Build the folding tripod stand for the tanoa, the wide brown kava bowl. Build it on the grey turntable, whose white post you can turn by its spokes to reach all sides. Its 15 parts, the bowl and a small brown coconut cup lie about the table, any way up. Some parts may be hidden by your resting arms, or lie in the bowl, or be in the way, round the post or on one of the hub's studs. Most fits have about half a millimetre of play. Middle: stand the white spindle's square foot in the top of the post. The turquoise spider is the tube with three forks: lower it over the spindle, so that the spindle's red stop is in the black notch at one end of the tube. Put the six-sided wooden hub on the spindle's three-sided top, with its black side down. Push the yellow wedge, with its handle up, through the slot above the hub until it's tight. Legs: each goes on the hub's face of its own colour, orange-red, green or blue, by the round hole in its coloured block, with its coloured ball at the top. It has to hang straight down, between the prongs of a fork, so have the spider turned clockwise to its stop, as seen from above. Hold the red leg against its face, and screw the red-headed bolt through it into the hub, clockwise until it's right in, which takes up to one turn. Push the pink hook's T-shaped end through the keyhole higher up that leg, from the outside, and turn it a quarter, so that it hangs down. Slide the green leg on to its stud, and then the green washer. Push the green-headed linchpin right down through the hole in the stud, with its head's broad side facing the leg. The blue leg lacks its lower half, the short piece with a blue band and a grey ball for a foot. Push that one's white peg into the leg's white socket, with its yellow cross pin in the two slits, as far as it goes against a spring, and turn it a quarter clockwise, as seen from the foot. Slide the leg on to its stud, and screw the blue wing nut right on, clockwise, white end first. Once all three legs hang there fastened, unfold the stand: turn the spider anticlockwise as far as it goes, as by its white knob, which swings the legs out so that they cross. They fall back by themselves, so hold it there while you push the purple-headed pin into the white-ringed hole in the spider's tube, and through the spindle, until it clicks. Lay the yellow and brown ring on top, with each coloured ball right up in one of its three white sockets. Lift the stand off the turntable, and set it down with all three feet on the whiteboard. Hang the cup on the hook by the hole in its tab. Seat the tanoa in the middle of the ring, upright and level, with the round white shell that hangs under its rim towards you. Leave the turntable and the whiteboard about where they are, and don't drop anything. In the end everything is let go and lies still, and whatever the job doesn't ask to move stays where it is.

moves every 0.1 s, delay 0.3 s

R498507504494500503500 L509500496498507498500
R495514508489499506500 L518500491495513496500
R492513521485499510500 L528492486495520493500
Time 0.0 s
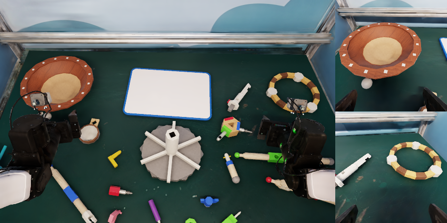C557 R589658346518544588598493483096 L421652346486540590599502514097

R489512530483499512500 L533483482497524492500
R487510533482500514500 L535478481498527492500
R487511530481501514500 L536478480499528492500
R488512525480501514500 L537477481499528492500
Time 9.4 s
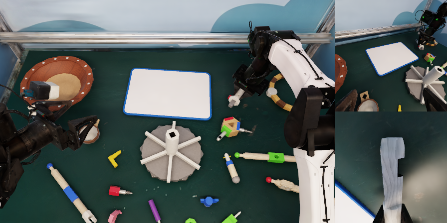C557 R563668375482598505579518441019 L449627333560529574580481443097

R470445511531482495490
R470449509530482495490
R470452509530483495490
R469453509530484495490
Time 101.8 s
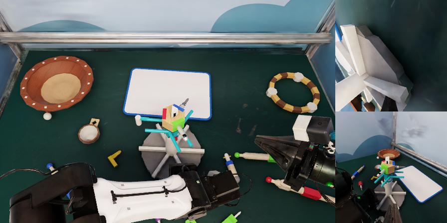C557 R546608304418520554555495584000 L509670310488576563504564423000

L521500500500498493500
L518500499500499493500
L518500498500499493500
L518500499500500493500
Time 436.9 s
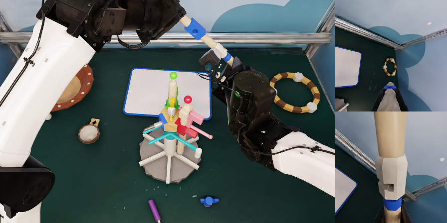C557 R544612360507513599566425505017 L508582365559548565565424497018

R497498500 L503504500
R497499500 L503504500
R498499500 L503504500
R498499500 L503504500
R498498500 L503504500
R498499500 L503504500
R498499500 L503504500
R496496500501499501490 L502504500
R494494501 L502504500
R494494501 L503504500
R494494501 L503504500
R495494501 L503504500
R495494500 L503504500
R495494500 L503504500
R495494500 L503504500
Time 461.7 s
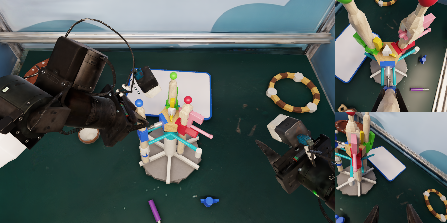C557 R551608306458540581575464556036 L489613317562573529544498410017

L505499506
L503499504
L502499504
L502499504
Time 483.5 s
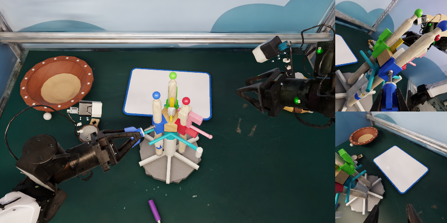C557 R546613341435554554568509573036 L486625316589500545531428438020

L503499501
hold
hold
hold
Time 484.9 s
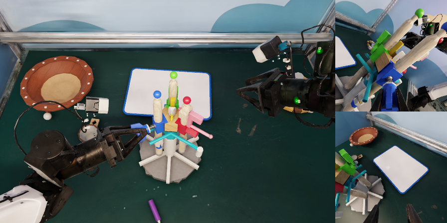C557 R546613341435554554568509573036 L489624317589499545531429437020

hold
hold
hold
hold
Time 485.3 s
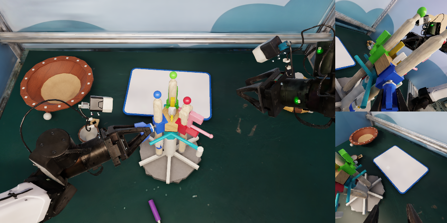C557 R546613341435554554568509573036 L491624318589499545531429437020

L501501501499500501506
L502501501
L502501501516500510500
L501503500534499518500
L501503500548499526500
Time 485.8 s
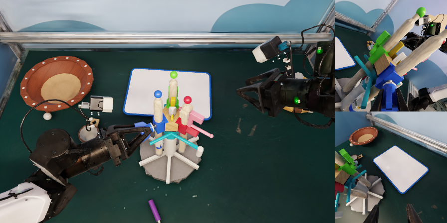C557 R546613341435554554568509573036 L491624318589499545531429437020

L501503500556499529500
L500503500560499531500
L500503500562499532500
L500503499563499533500
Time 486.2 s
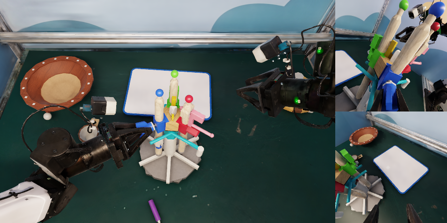C557 R546613341435554554568509573036 L491624319589499545541457419020

L500503499563499533500
L500502499563499533500
L500502499563499533500
L500502499563499533500
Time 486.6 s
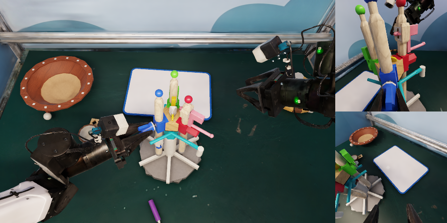C557 R546613341435554554568509573036 L491623319589500545544522413020

L500502499563499533500
L499502500563499533500
L499502500563499533500
L499502500563499533500
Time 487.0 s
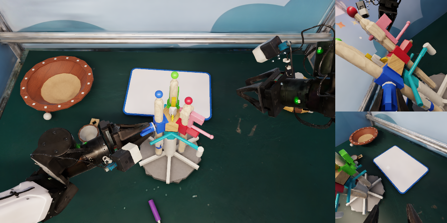C557 R546613341435554554568509573036 L491623319589500545527580446020

L499502500563499533500
L499502500545499524500
L499501500527500514500
L499501500513500507500
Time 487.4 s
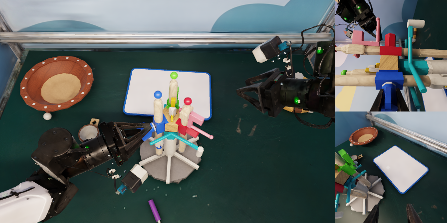C557 R546613341435554554568509573036 L492623319589500546497600505020

L499501500505500503500
hold
hold
hold
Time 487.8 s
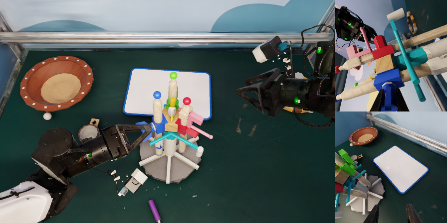C557 R546613341435554554568509573036 L492623319589500546482592534020

hold
L499501499499500500539
L500501499499500500539
L500501499499500500523
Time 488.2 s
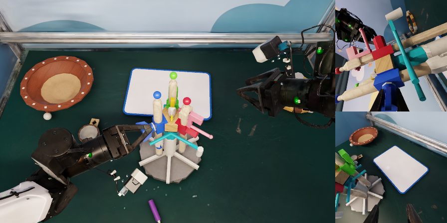C557 R546613341435554554568509573036 L492623318589500546481591536020

hold
hold
hold
L499500499479501490500
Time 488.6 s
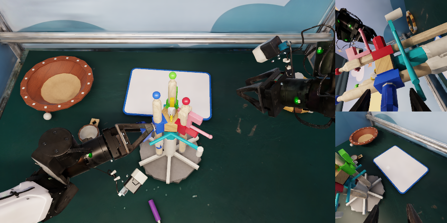C557 R546613341435554554568509573036 L492623319589500546481591536058

L499500499459501479500
L500499499443501471500
L500498499435501467500
L500498499431501465500
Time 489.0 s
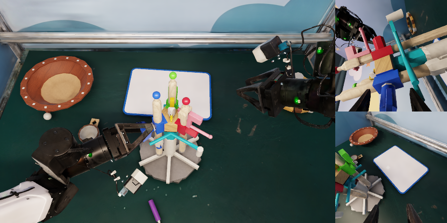C557 R546613341435554554568509573036 L492624319589501546485595527058

L500500500428501464500
L500501500426501463500
L500500500426501463500
L500500499427501463500
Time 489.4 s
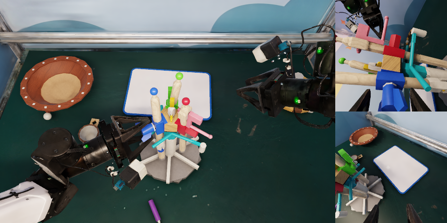C557 R546613341435554554568509573036 L492623319589501546515594470058

L500499500427501463500
L500498500427501462500
L500498499427501462500
L500498500428501462500
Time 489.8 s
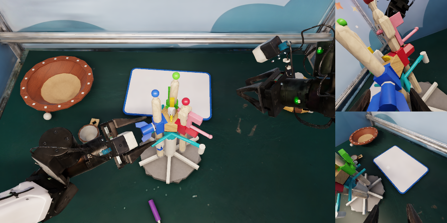C557 R546613341435554554568509573036 L491624319589501545541542419058

L500498500428501463500
L500498500428501463500
L500498499429501463500
L503498501449501473500
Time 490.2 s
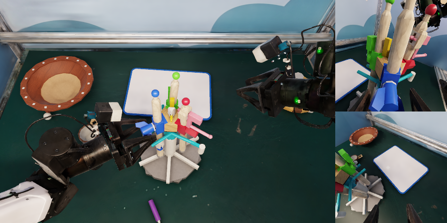C557 R546613341435554554568509573036 L492625319589501545543465417058

L505497502469500483500
L504497502486500491500
L504496502494500495500
L503496502
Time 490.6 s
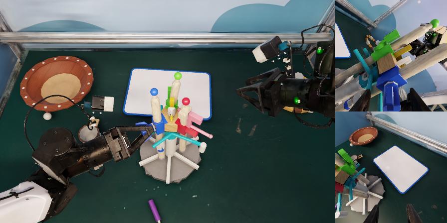C557 R546613341435554554568509573036 L492625319589501545523413457058

L503496501
L503495501
L503495501503500499500
L502495501503500500500
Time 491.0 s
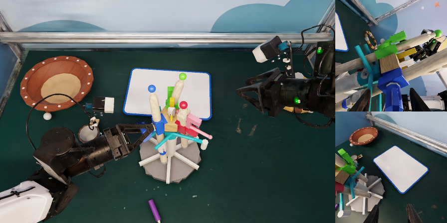C557 R546613341435554554568509573036 L492626319589502545519407467058

L501495501
L500497500
L500498500
hold
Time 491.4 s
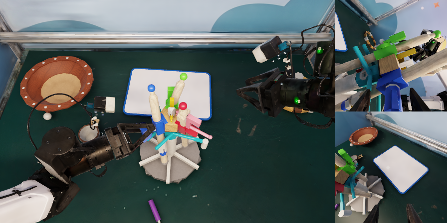C557 R546613341435554554568509573036 L493625319589501545518407467058

L500499500502500500460
L500499500501500500460
L500499500501500500461
L499501500500500500480
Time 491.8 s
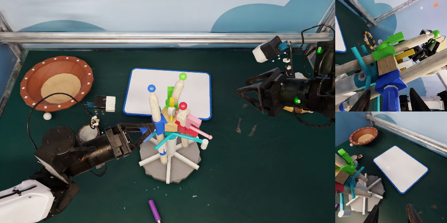C557 R546613341435554554568509573036 L493625319589501545518408466049

L499501500500500500481
L500501500499500500482
L500501500499500500482
hold
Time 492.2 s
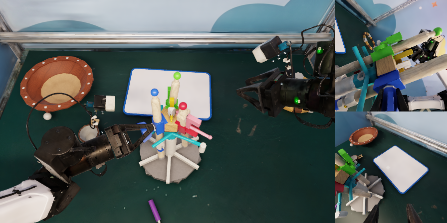C557 R546613341435554554568509573036 L493624319589500545518408464020

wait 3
L500501500500500500506
hold
L500501500519500510500
L500501500539499520500
L500501500555499528500
L500501500564499533500
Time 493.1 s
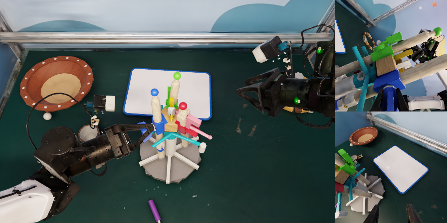C557 R546613341435554554568509573036 L493624319589500545519409463020

L500501500568499535500
L500501500570499536500
L500501500571499536500
L500501500572499536500
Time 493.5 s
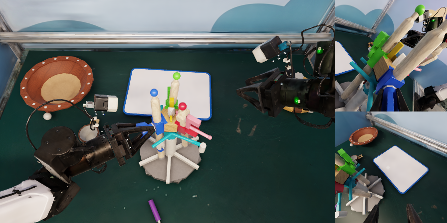C557 R546613341435554554568509573036 L493624319589500545537443427020

L500501500552499527500
L500501500533499517500
L500501500517500509500
L500501500508500505500
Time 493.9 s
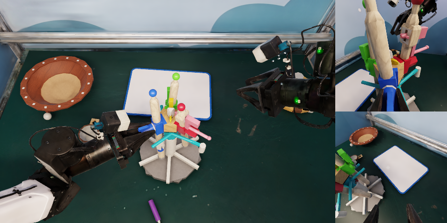C557 R546613341435554554568509573036 L493624319589500545545512411020

L500500500504500502500
hold
hold
hold
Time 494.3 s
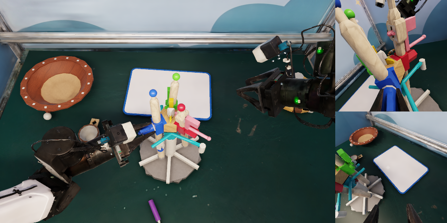C557 R546613341435554554568509573036 L493624319589501545542535416020

hold
L500501500500500500539
L500500500500500500539
L500500500500500500523
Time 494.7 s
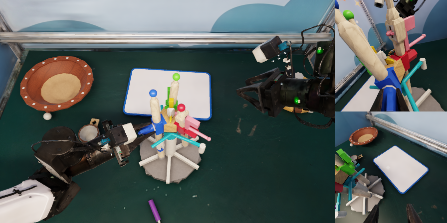C557 R546613341435554554568509573036 L493624320589501545542536417020

hold
hold
hold
hold
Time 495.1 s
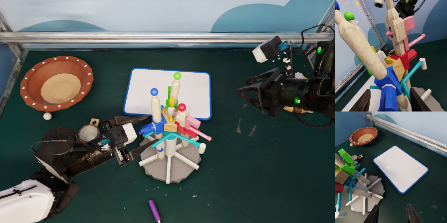C557 R546613341435554554568509573036 L493624320589501545542537417058

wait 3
R496502485496501501500 L495502496499501500500
R493504471492502501500 L491503492499502500500
R494505471491502501500 L492503491
R492509464488502501500 L487504489498502501500
R491515460485502501500 L485505487497503501500
R490519452482503501500 L481509485496502502500
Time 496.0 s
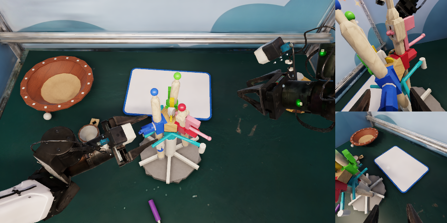C557 R546611337435554554569510572036 L492624319589501545542537417058

R492516460484502500500 L486511486495503502500
R493515461484503500500 L488508488494503502500
R492518459482504499500 L488503491493503502500
R490519453480505499500 L486499492493502502500
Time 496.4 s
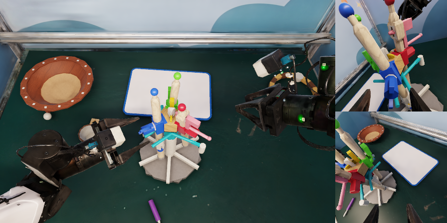C557 R543611326435556551569517570036 L487623317589500545542537417058

R494516464484504499500 L490501493494502502500
R495517465483506498500 L489495496494502501500
R493521463481507497500 L485488499494501500500
R489522457479506497500 L481479500496500500500
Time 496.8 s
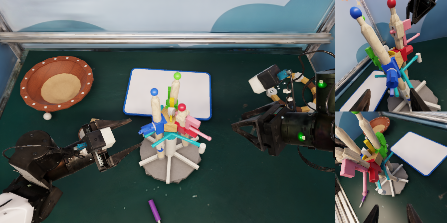C557 R539611314435561545569525568036 L483622316589502545541535416058

R490521457480507497500 L479472502497499499500
R491521461480509496500 L479471505496497499500
R490523463480509495500 L477472508495495498500
R493521472483509494500 L482480506494496498500
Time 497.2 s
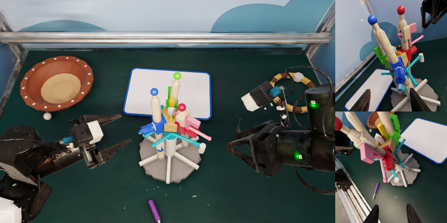C557 R535613303435566538570533563036 L477617317588503547543535417058

R493521474484508493500 L482479508495495498500
R490521473484508492500 L481477512496493497500
R486522470484506492500 L478471516498490496500
R489519477486507493500 L482475512498491497500
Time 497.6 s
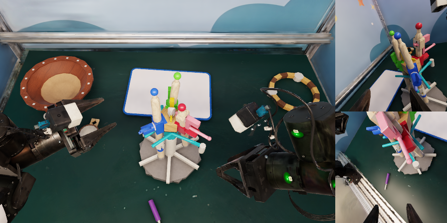C557 R529616291437572529572540556036 L470607320585501553549535420058

R488519479487507491500 L482477517498489496500
R485521478487506489500 L479478523497486496500
R480521474487504489500 L475476530497482495500
R478523476488504487500 L482493528496482494500
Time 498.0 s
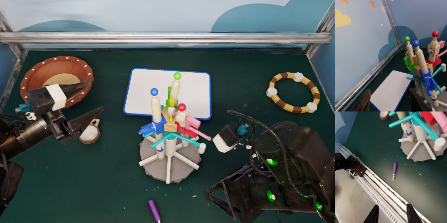C557 R524620281441578519575544550036 L464599325580498559556534425058

R478525479489504485500 L491510523494482493500
R480524483490504485500 L497521517493484494500
R480528488492503483500 L502529509493489495500
R480531491494503481500 L501532504494491496500
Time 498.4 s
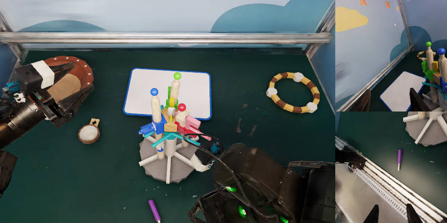C557 R516627272450586507579542545036 L459592332571495571568532434058

R481530493496501482500 L501531500495494497500
R482533498498501481500 L500520500497496498500
R484534504499501480500 L498508501499497498500
R483534507500500480500 L498501501
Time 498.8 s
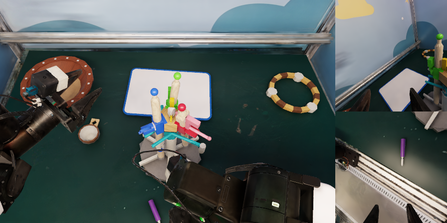C557 R507635268464593499585533541036 L461601334564498577574526438058

R485536512502500481500 L499502500
R490534515503499482500 L499504500
R493531516503499484500 L500505499
R499522512503499487500 L500505499
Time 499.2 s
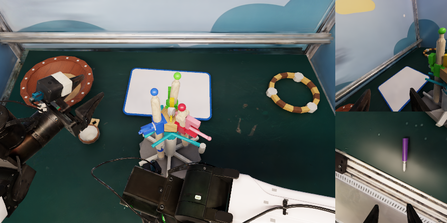C557 R498645269479598496589521540036 L461603334562498578576525440058

R504519512503498488500 L500504499
R507517513503498489500
R507518514502498489500
R509520514502499489500
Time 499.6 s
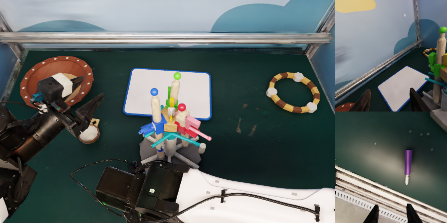C557 R492653272489599497591511540036 L460604334562498579577524440058

R510517511502499490500
R512514508502498491500
R513512507501498492500
R514513507501499492500
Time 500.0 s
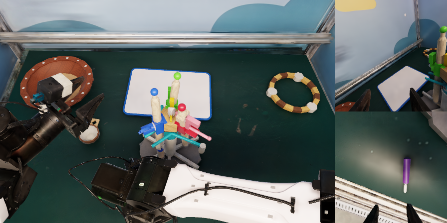C557 R491656276493600498591507541036 L460605334561499579577523440058

R515515506501499492500
R516516505501499492500
R516517503500499491500
R515515502500499492500
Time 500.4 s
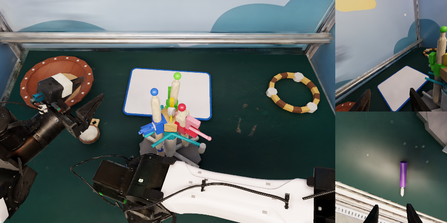C557 R492657278494600499591506541036 L460605334561499579577523440058

R514513501500499492500
R513513501500499492500
R514513500500499492500
R514512500500499492500
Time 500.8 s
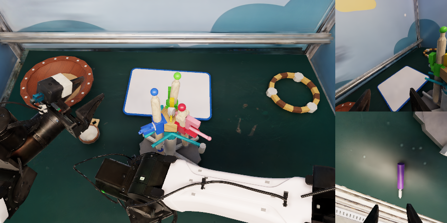C557 R493658279495600499591505541036 L460604334561498579577523440058

R513511500500499493500
R509507500500499495500
R506503500500500496500
R504500499
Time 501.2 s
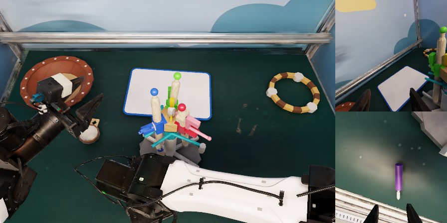C557 R494660279497600499591503541036 L460604334561498579577523440058

R502499499
R500498500
R498498500
R498498500
